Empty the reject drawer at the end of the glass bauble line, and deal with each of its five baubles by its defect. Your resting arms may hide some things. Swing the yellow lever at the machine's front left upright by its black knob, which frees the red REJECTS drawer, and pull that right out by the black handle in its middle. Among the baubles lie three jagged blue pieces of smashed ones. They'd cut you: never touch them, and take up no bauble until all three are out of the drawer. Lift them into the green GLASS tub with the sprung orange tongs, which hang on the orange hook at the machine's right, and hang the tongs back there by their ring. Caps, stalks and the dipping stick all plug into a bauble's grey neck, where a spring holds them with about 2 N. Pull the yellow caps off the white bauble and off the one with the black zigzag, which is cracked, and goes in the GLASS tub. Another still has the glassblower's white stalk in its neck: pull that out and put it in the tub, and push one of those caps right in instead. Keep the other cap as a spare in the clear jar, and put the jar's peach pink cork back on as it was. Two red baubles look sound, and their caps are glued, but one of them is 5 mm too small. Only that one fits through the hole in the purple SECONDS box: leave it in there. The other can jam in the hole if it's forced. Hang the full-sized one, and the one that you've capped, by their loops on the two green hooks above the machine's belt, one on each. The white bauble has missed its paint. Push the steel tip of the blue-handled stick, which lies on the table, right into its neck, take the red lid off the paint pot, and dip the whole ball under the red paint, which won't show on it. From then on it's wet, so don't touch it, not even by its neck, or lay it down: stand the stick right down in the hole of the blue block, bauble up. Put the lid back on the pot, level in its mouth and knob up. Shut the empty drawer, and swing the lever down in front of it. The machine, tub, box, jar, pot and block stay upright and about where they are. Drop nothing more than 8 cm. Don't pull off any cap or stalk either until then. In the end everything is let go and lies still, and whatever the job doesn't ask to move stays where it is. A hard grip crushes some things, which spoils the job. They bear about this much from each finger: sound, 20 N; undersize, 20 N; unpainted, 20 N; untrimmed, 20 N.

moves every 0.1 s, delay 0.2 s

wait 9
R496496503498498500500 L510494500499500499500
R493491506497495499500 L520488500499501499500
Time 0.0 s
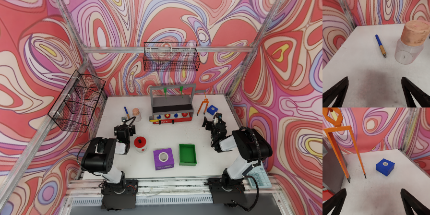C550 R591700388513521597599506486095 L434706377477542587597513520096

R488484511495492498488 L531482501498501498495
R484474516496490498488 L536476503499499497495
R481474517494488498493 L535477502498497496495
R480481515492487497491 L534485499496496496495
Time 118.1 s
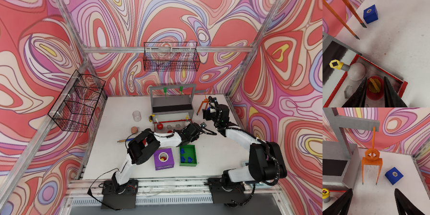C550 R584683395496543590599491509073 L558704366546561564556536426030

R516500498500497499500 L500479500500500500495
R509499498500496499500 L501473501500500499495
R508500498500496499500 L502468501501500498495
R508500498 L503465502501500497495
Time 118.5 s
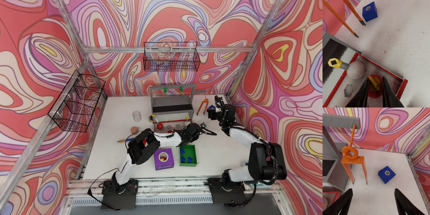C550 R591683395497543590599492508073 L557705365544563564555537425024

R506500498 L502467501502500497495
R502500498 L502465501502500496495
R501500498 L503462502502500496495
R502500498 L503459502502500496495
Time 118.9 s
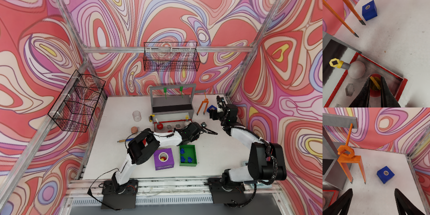C550 R593683395495543590599492509073 L557704365543565563555537425018

R502500498 L503457502503500495508
R502500498 L503458502503500495500
R501500498 L503461502503500494500
L503463502503500494500
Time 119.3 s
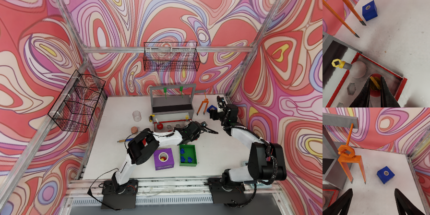C550 R593683395494543590599491510073 L557702365542565563554537425018

L503464502503500494500
L503464502503500494500
L503464502503500494500
R500498499 L504467502503500494500
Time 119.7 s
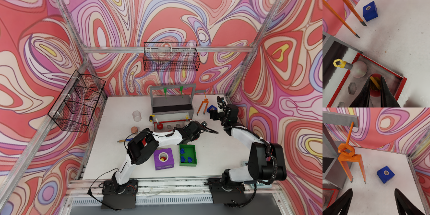C550 R593683395494543590599491511073 L557701365542566563554537425018

L504477502502500496500
L501493501
L499505500
L498510499
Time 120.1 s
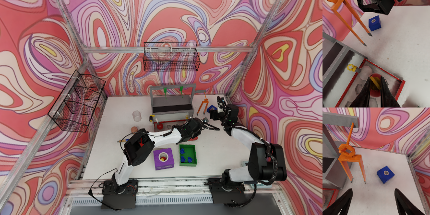C550 R593683395494543590599491511073 L558691366547560565557536426018

L499509499
L500508499
L500507500
L500507500
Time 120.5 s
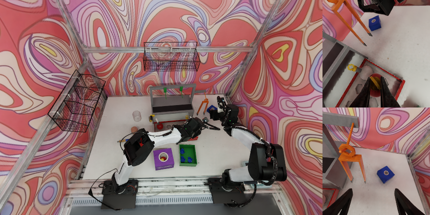C550 R593683394494543590599491511073 L558691366546561565556536426018

L500507500
L500507500
L500507500
L500506500
R492500494500497501500 L492503508497499498500
R483501487499493502500 L484499516494499495500
R472501479499488504500 L476494522491498492500
R462500475499484505500 L473488522489497488500
R458501475498482505500 L477480517488498486500
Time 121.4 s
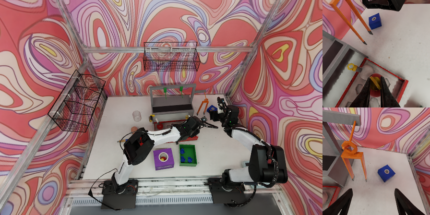C550 R592683392492544590599492513073 L555693369546563563557533425018

R456503474498481505500 L484472508488499484500
R457504473497481505500 L489466503488499483500
R457506472497481505500 L491466500488499483500
R457504471497481505500 L491467498487499483500
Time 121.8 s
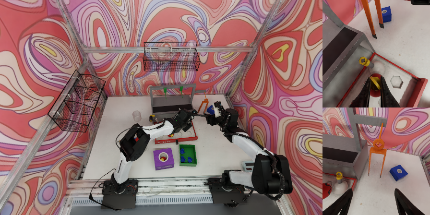C550 R580682383474543586595497530073 L546693378549566556564517425018

R457504471497481505500 L492467497487498483500
R458504471497481505500 L493466496488498483500
R458504471497481505495 L496464493488498482500
R460505471497482505495 L498464491488498482500
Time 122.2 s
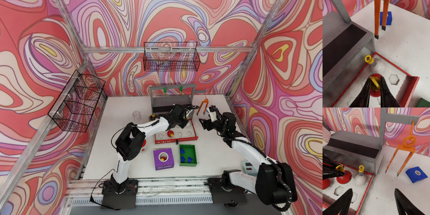C550 R568683374458543580589502546073 L542690379556567549567498426018

R463504473497483505500 L499465490489499484500
R472503479498487504500 L500470491491499487500
R477502483498489503500 L502470487491499486500
R479503485498490503500 L504469484490498486500
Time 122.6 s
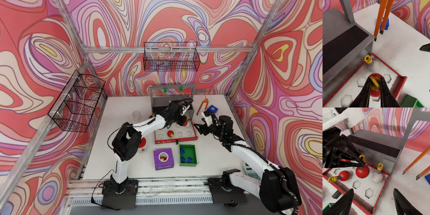C550 R557683366444542571580506560069 L541686379563565543568482429018

R480502486498491503500 L504467482491498485500
R484503488498493503500 L503469484492498487500
R489501492498495502500 L503474484494499490500
R493500496498497502500 L504478486496499491500
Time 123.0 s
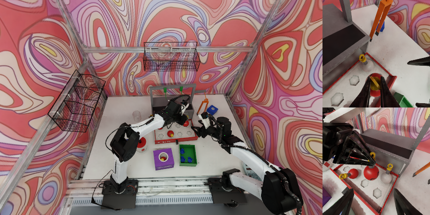C550 R553684363439542567576507565069 L542682376567563539567470432018

R494500497499497502500 L505479485497500492500
R494500497499497502500 L505478485497500492500
R494500498499498502500 L506475486498500492500
R495500498 L507475486499500492500
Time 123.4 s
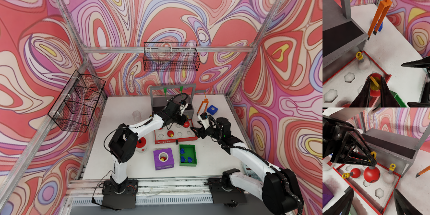C550 R552684362437542566574508566069 L541681374569562537567462437018

R497500499 L506477487500501493500
L505479489501501494500
L504479491502501495500
L504479492502501495500
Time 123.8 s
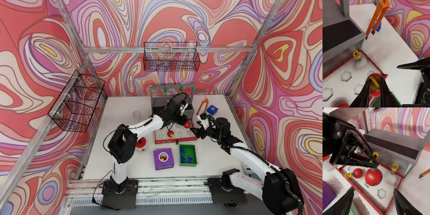C550 R551684361436541564573510567069 L542681373570561536567459438018

L504479492503502495500
L504480493503502495500
L503487496502501497500
L502495499
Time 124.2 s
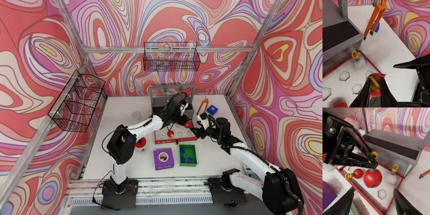C550 R551684361435541565573510567069 L543676371573559536565458437018

L500503500
L500504501
L500504501
L500504501
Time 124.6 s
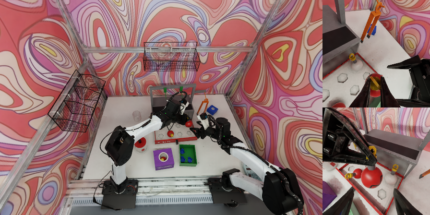C550 R551684361435541564573510567069 L543674371574557536564457436018

L500504501
L500504501
L500504501
L500503501
L500503501
L500503501
R494502504 L500503501
R488504508 L500503500
R488502508 L500503501
R491499510
R493494513503502500500
R492494514503502500500
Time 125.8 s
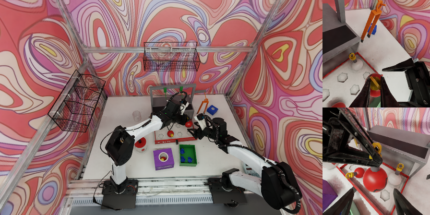C550 R547688362434543562572511569069 L543675371573558536565457437018

R493493513503502501500 L500498501
R493488514504502501500 L500498500
R494485515505503501500 L500498501
R493487516505502501500 L500498501
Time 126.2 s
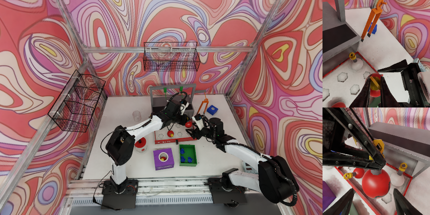C550 R545690363435545561572512569069 L543676371573558536565457437018

R494488515505502501500 L500498501
R496488513505502501500 L500498501
R497486511505502501500
R498484510505502501500
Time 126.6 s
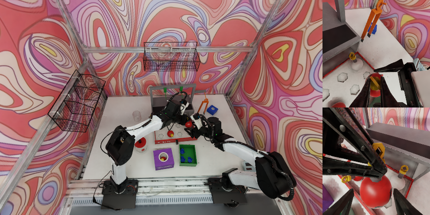C550 R543691365435545561572511568069 L543675371573558536565457437018

R498485509504502501500
R498486508503502501500
R498486508503502501500
R499489506503502501500
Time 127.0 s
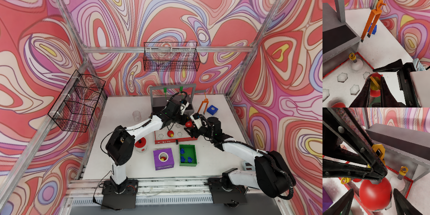C550 R543690366435543562572511568069 L543675371573558536565457437018

R500495504
hold
hold
hold
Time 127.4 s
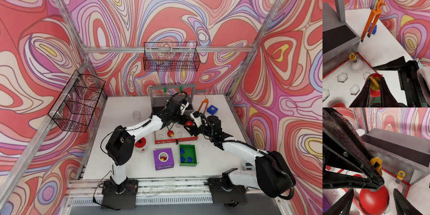C550 R543688367436542564573509567069 L543675371573558536565457437018

hold
R500500500500499500495
R500500500500499500495
R500500500500499500495
R500500499500499500495
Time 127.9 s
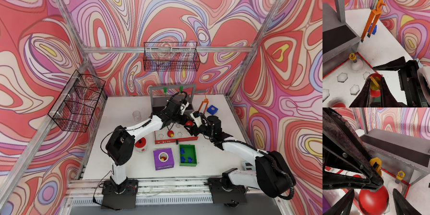C550 R543687368436541565574509567066 L543675371573558536565457437018

R500500499500499500495
R500500499500499500495
R500500499500499500495
R500500499500499500495
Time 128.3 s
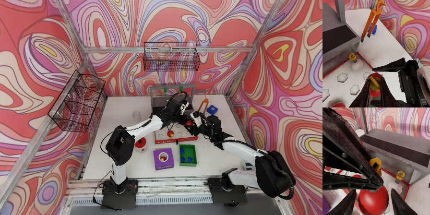C550 R543687368436541565574509567058 L543675371573558536565457437018

R500500499500500500495
R500500499500500500495
R500500500500500500495
R501500500500500500495
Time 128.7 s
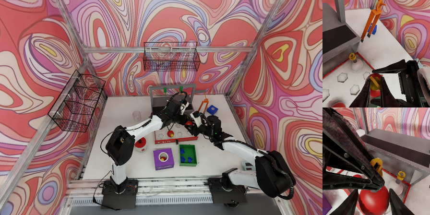C550 R542687367435541564573510568052 L543675371573558536565457437018

hold
hold
hold
R500500499500500500508
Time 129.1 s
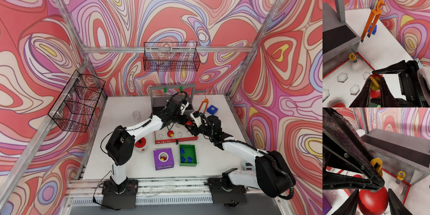C550 R542687367435541564573510568049 L543675371573558536565457437018

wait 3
L499495501
L498491503
L497486505
L497481506
